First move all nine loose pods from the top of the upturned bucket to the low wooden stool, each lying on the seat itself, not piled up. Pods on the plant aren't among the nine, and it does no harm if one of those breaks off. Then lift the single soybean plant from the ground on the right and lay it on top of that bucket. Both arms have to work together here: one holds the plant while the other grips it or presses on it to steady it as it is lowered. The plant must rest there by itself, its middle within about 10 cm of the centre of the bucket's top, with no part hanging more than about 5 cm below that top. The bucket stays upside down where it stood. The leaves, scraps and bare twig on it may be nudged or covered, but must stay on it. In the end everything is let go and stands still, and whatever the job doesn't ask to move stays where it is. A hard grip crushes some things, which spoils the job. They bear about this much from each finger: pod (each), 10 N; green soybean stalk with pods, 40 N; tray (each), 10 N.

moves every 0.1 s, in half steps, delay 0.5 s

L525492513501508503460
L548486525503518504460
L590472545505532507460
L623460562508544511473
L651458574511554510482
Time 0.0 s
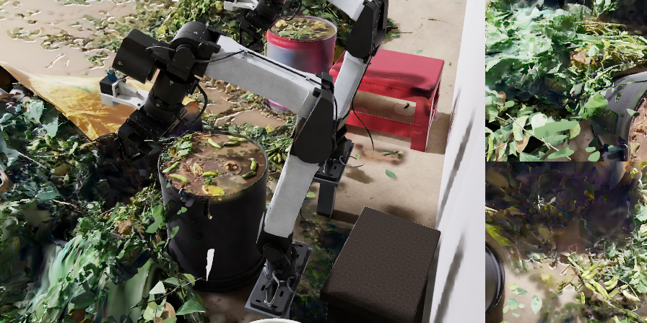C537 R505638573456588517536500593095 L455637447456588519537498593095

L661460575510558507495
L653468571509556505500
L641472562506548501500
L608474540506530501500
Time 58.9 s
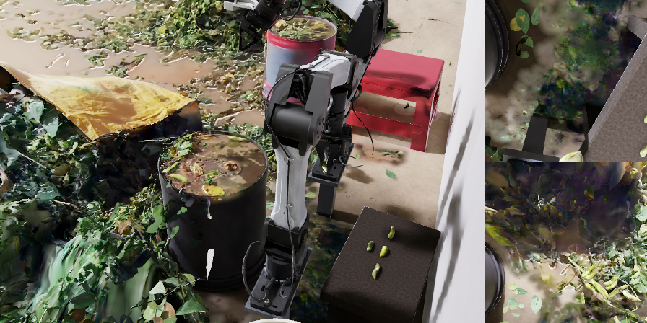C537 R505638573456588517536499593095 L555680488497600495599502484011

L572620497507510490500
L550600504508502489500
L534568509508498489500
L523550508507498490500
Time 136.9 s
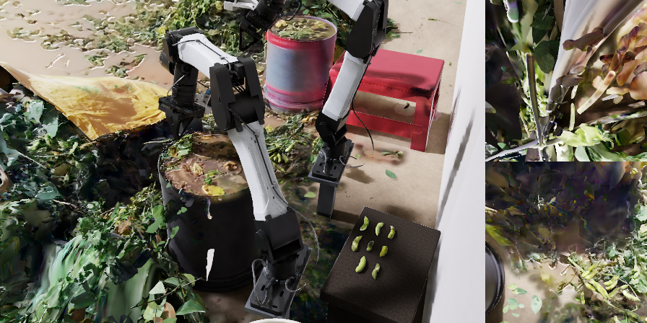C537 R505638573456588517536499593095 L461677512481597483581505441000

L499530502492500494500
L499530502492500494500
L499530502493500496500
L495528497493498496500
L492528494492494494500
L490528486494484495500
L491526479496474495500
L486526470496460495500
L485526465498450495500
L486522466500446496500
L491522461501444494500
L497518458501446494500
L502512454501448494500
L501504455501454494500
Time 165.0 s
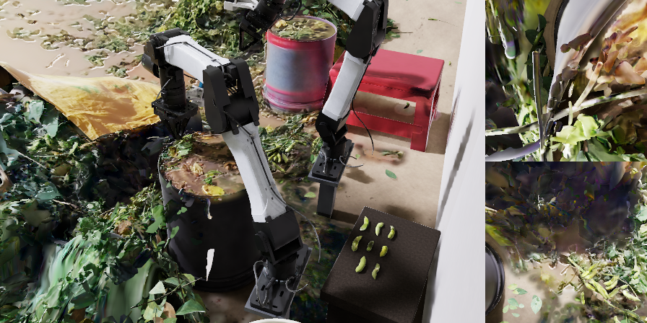C537 R505638573456588517536499593095 L462676513500600499580499440008

hold
L498504499
L497504501
L497504501
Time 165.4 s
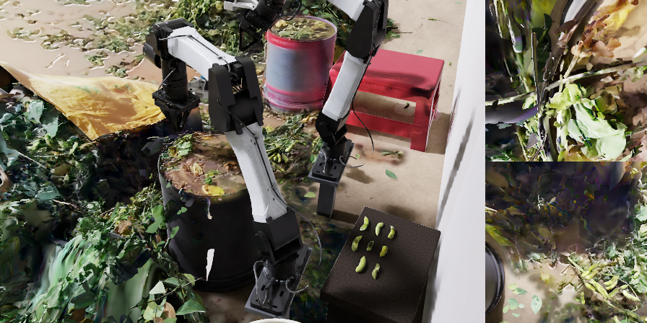C537 R505638573456588517536499593095 L463668512497600503580504440008

L497504501
L496504500
L497504501
L497504501
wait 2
L494508499500500500508
L489514499498498499508
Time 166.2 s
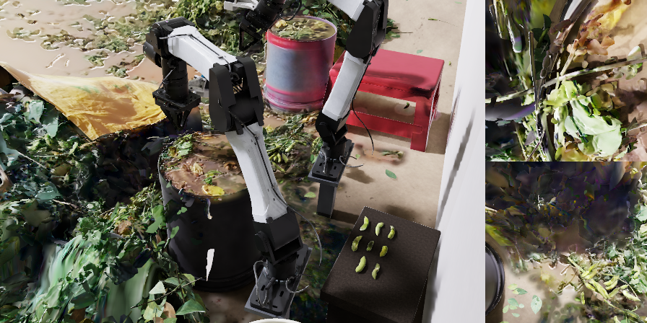C537 R505638573456588517536499593095 L463668511498600503580504440008

L485526499496498498505
L484536501
L487550502495498497500
L492562503493500496500
L496558500491500495500
L499552497493500496500
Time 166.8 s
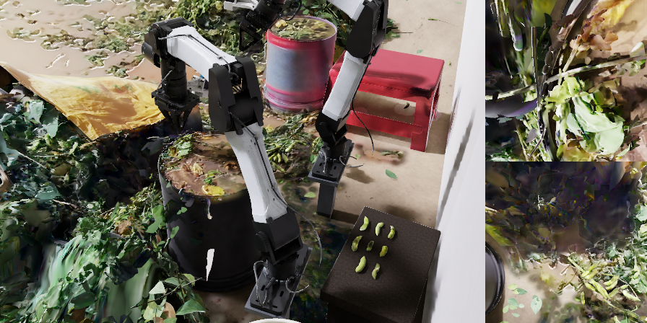C537 R505638573456588517536499593095 L462668511497600503580504441015

L498538499
L498528499
L495514502
L495512502
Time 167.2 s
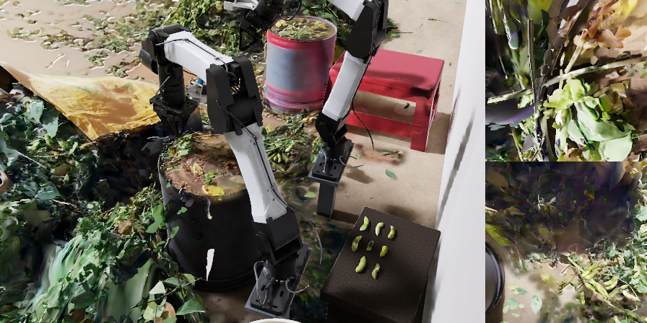C537 R505638573456588517536499593095 L461673510499600501581502441015

L498512499
L499510497
L499508497
L498506499
